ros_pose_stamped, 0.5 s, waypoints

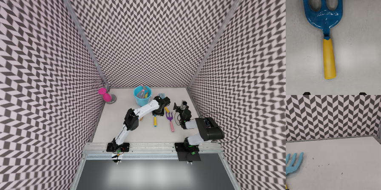R 378 -308 137, 99 -8 -11, -8 -100 -2, 93. L 256 -61 132, 6 -4 -100, -12 -99 3, 51. Camera -113 67 888, 64 1 -77, 0 -100 -2
right_pose: {position: {x: 0.3778, y: -0.3081, z: 0.1372}, orientation: {x: 0.743, y: -0.036, z: 0.668, w: 0.020}}
right_gripper: {position: 0.0930}
left_pose: {position: {x: 0.2562, y: -0.0611, z: 0.1315}, orientation: {x: 0.998, y: -0.058, z: 0.030, w: 0.018}}
left_gripper: {position: 0.0511}

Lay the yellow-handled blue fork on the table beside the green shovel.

right_pose: {position: {x: 0.3778, y: -0.3080, z: 0.1373}, orientation: {x: 0.743, y: -0.036, z: 0.668, w: 0.020}}
left_pose: {position: {x: 0.2667, y: -0.0620, z: 0.0553}, orientation: {x: 0.999, y: -0.032, z: 0.010, w: 0.015}}
left_gripper: {position: 0.0502}
